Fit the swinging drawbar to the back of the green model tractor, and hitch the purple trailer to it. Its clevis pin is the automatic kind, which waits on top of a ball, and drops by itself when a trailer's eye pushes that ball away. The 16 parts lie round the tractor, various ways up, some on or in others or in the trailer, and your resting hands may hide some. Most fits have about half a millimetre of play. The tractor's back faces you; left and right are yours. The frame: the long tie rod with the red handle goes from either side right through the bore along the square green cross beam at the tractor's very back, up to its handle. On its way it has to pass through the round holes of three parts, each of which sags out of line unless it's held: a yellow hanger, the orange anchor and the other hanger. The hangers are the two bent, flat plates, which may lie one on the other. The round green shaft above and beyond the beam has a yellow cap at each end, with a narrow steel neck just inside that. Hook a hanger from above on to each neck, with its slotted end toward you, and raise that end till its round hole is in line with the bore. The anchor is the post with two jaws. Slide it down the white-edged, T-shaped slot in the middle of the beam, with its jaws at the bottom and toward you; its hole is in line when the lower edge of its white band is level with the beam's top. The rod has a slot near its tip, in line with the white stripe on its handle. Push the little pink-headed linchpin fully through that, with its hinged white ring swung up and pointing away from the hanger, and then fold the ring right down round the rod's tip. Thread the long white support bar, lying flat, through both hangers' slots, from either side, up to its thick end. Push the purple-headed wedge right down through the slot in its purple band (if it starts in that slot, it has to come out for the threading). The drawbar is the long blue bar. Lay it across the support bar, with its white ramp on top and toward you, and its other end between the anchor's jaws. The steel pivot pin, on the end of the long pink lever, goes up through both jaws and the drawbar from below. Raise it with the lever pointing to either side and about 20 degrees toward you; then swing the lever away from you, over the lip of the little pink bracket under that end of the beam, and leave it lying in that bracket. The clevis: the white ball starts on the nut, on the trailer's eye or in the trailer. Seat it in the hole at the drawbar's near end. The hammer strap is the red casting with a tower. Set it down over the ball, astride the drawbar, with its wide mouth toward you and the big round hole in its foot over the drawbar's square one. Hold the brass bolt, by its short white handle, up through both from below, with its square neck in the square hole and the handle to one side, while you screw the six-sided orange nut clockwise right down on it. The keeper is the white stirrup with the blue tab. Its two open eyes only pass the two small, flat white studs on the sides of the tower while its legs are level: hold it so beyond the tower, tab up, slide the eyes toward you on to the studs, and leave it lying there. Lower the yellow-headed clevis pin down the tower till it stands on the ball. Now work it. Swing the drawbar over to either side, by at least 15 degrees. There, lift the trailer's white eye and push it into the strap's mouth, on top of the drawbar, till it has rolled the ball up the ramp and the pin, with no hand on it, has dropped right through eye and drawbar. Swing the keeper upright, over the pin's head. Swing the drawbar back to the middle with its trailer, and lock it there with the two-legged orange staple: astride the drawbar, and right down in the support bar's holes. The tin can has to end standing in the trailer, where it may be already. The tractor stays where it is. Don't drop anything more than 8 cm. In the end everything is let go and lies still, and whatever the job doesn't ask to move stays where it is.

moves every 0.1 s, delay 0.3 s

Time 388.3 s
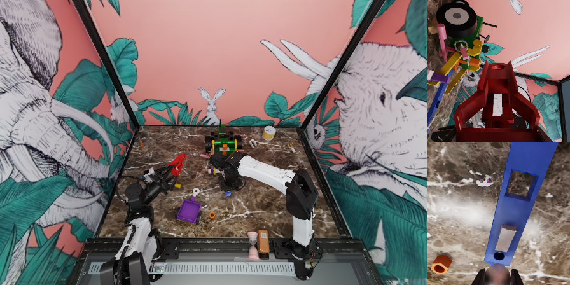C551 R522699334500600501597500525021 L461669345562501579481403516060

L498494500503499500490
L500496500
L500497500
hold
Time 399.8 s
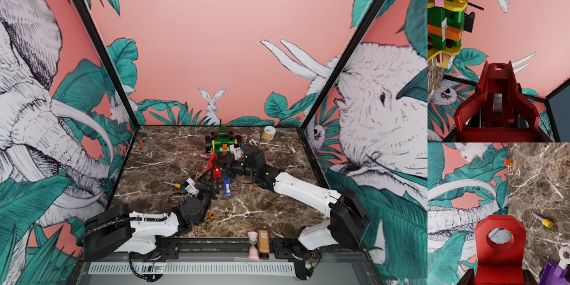C551 R502661348413534535534594495038 L505660338534492594467406504060

R501501500500499500465
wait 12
L500501499500500500518
L500501499500500500518
L500500500500500500516
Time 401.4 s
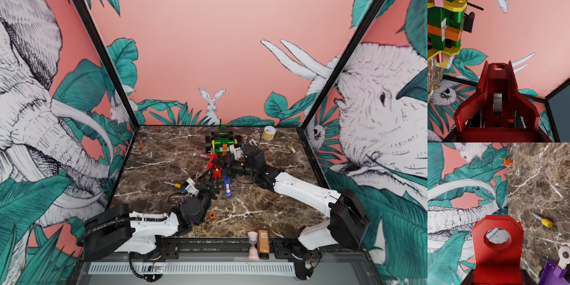C551 R502662348413534535534594495036 L505660338534492594467406504060

hold
R501499503
R501499503
R501499503 L496501490
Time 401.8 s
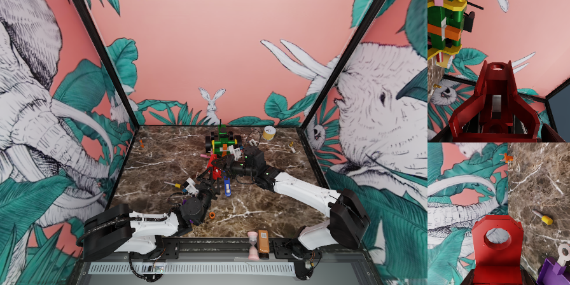C551 R502662346412534533534594496036 L505660338534492594467406504076

R501499503 L492502479
R501499502 L482501473501501503500
R500499502 L471502475502500506500
L464501490505501514500
L465503501508503521500
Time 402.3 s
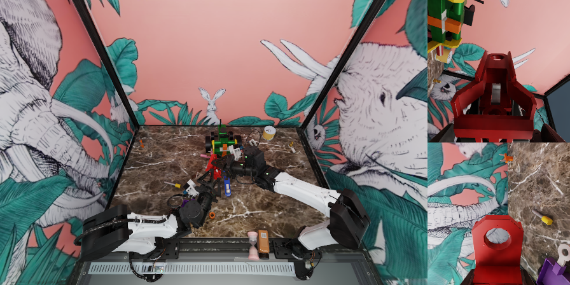C551 R502662347412534533534594496036 L506659333537491593465406505076

R505505501498500492490 L471508508510507528500
R509512500497498485490 L479515509510511532500
R511517498496496478490 L489522506509515535500
R513520497496495475490 L495525503508517536500
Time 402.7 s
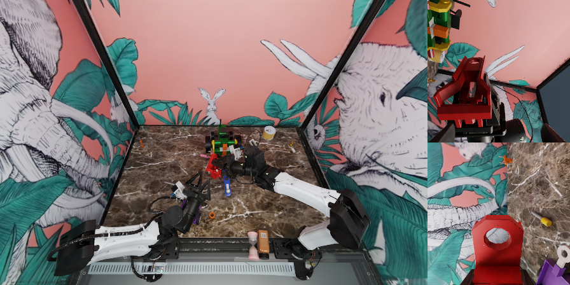C551 R502662347412534534535594496036 L494653330538485591468405498076

R515526494495494472490 L499529502507519536500
R517531491493493471490 L500527501507520534500
R519532490493493470490 L501524499508521532500
R520531488493492470490 L502518497509522529500
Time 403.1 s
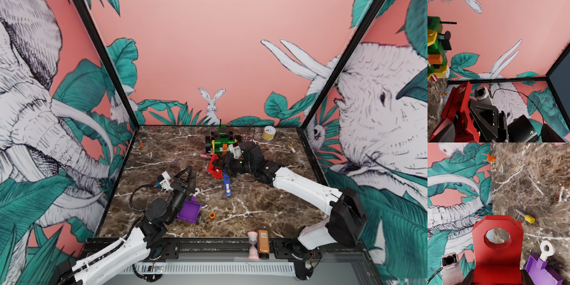C551 R504665348419549531550586494036 L483652335545484588492401486076

R521530488493492470490 L503512496511522527500
R521528488493492470490 L503508497512522527500
R521528486492492470490 L502505498514522526500
R521527483492492469490 L500503499515521526500
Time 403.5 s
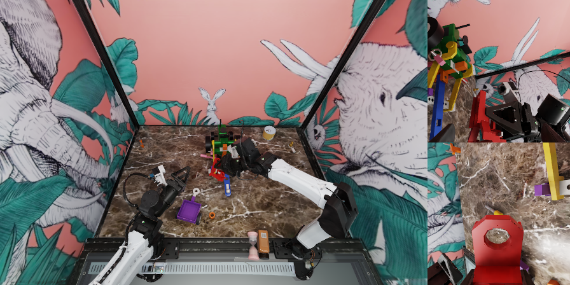C551 R508672348433570524571570493036 L478659338557496582520404481076

R522526482492492469490 L499504499516521525500
R524525483492492469490 L499505499517520525500
R525524483492492469490 L499507500518519525500
R526524484492492469490 L498509501517518525500
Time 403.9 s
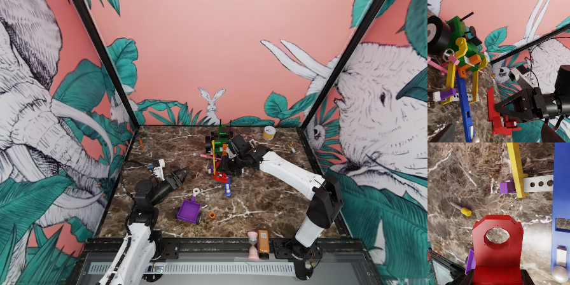C551 R511679347452586517587549494036 L475663341569506572539413470076

R527523483491492469490 L497512503517517525500
R528522483491492468490 L496514504517516525500
R526529485492494474490 L497518503516516525500
R523536486494495480490 L497519503516516525500
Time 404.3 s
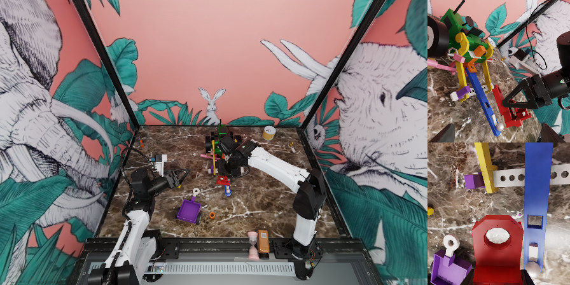C551 R515686346475596511597525498036 L473666343578516561551428454076

R520527487495497487490 L498521504515515525500
R515518488496497491490 L498523504515515525500
R509508491497498494490 L498525504514514525500
R508504492497498495490 L498527505514513525500
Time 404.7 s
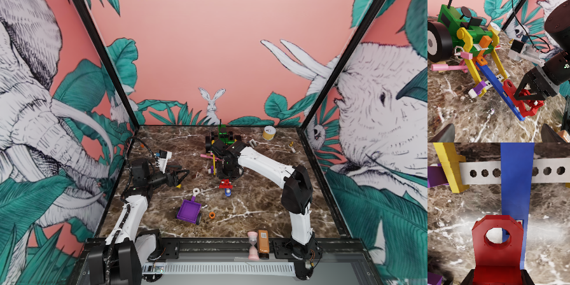C551 R519695345494600506600506501036 L472670346581527552558448437076

R508504491497498494490 L499528506514513525500
R509504490496498494490 L501528506513512524500
R508504490496498494490 L501522505510509519500
R507504491496498496490 L501518504509507516500
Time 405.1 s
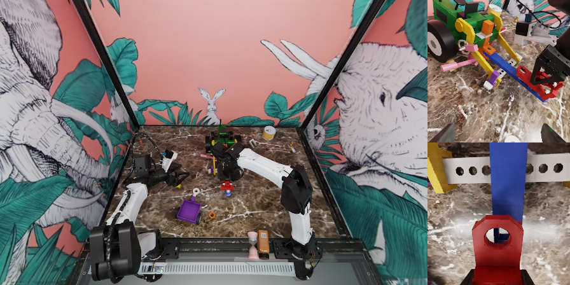C551 R520697345496600507600504501036 L472677349580539546558470424076

R505502494498499497490 L501515504507505513500
R503500497 L501514505506504511500
R501500498 L501513505505504509500
L501511506505503508500
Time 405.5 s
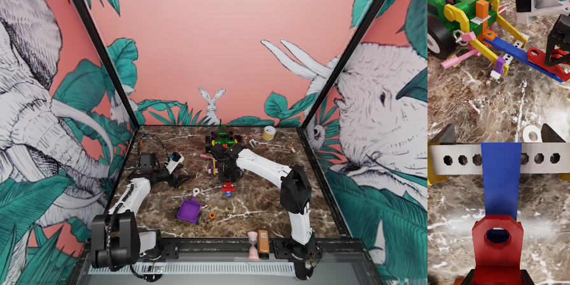C551 R521698343500600504600500503036 L473683350577548542554487417076

L501510506505503508500
L501509507505503508500
L500507506504502506500
L500504505503501504500
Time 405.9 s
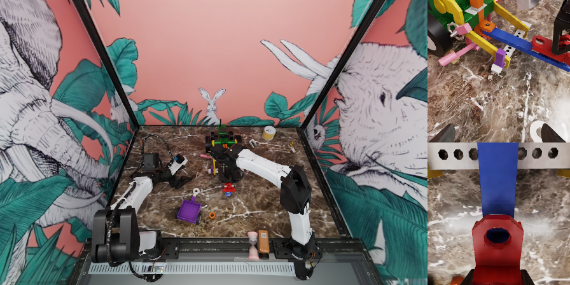C551 R522698343501600503600499503036 L474687351574553541551494414076

L499501504503501503500
L499500504503501502500
L499500504
L499500503
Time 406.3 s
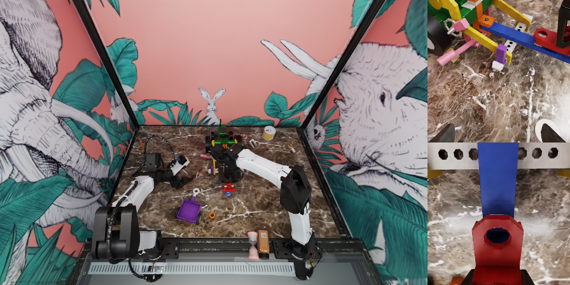C551 R522698343501600503600499503036 L474689351573555540550498413076

L500500503
hold
hold
hold
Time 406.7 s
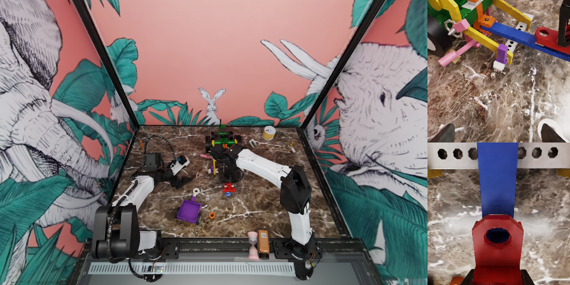C551 R522698343501600503600499503036 L474689352572556541549500413076

hold
hold
R500503501
R500506500500500501490
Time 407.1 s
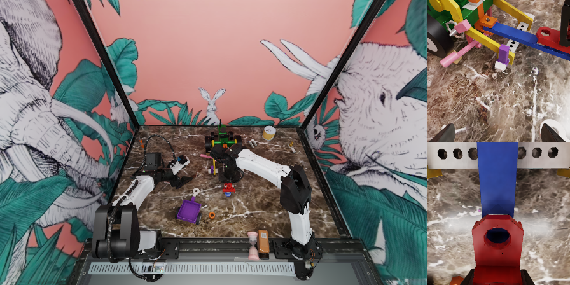C551 R522698343501600503600499503036 L474689352572556541549501413076

R500506500
R499503501
R497499503
R497498502
R498498502
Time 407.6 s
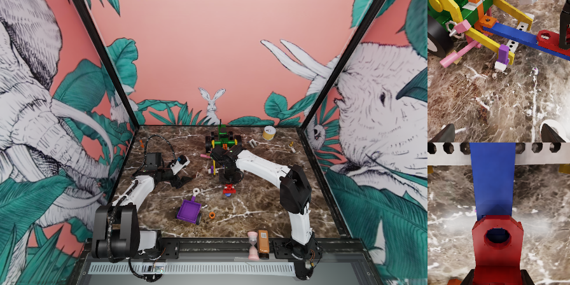C551 R522700342502600503600498503036 L474689352572556541549501413076

R498498501
R499498501
R499498501
R499498500
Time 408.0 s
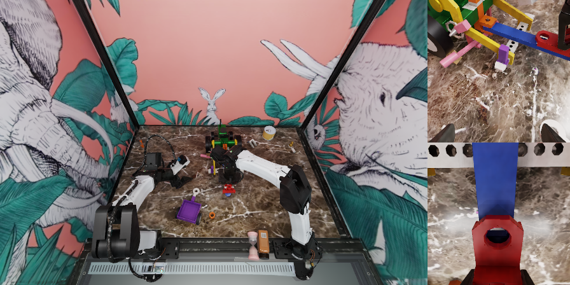C551 R522700342501600503600499503036 L474689352572556541549501413076

R499498500
hold
R499498500
R500498500
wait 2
R500501501
R500503501
R500503501
R501503500
R501502500
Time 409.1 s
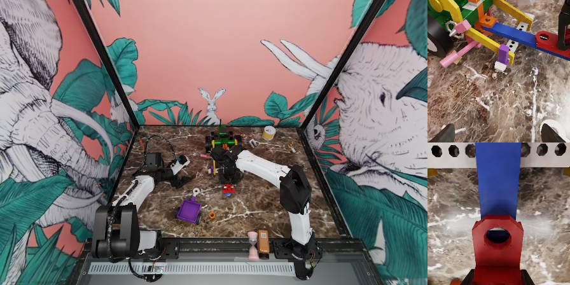C551 R522700342500600503600500503036 L474689352572556541549501413076

R502502500
R502502500
R502502499
R501501499
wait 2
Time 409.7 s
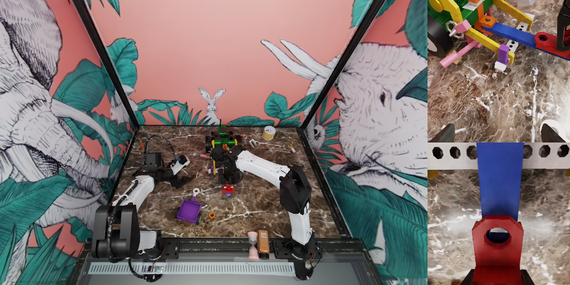C551 R521701342500600503600500503036 L474689352572556541549501413076

hold
R500501500
R500504500
R500503500
R500502500
hold
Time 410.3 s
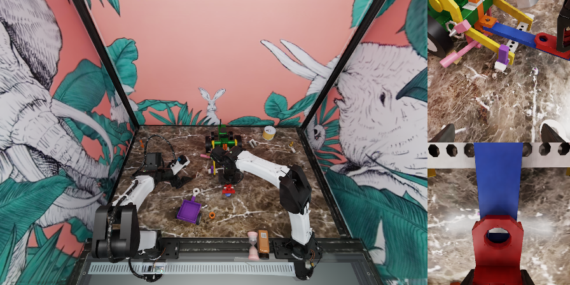C551 R522701342500600503600500503036 L474689352572556541549501413076

hold
R500500500500500501514
R500500500500500501512
R499500500500500501511
hold
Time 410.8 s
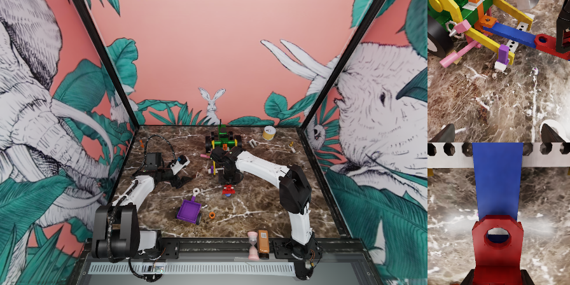C551 R522702342500600503600500503036 L474689352572556541549501413076

hold
hold
R500488500
R500477499
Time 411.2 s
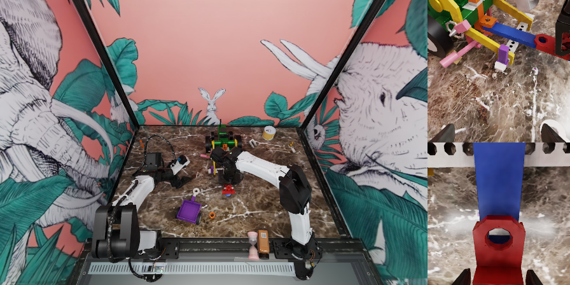C551 R521702342500600503600500503047 L474689352572556541549501413076

R511469505501499500500
R521464511503499500500
R534474516504498499500
R542485522504498498500
R544496523504497497500
R535504517503496496500
